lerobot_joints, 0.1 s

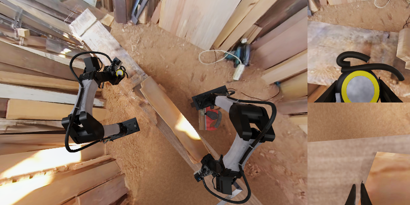R joints 155 108 70 -37 13 47, -343 -107 33, -14 31 -94, 96 28 -5, 6. L joints -7 93 63 -41 26 49, 338 193 95, 24 -46 -85, -87 -49 2, 59. Camera 0 1 850, 12 6 -99, -33 -94 -10
{"right_j1.pos": 154.7, "right_j2.pos": 108.4, "right_j3.pos": 70.5, "right_j4.pos": -37.1, "right_j5.pos": 13.4, "right_j6.pos": 47.0, "right_grip.pos": 7, "left_j1.pos": -7.5, "left_j2.pos": 92.6, "left_j3.pos": 62.6, "left_j4.pos": -40.9, "left_j5.pos": 26.0, "left_j6.pos": 49.0, "left_grip.pos": 64}

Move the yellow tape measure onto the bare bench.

{"right_j1.pos": 153.9, "right_j2.pos": 108.3, "right_j3.pos": 69.1, "right_j4.pos": -38.8, "right_j5.pos": 15.3, "right_j6.pos": 46.3, "right_grip.pos": 7, "left_j1.pos": -8.1, "left_j2.pos": 91.3, "left_j3.pos": 61.8, "left_j4.pos": -40.8, "left_j5.pos": 25.9, "left_j6.pos": 48.2, "left_grip.pos": 57}
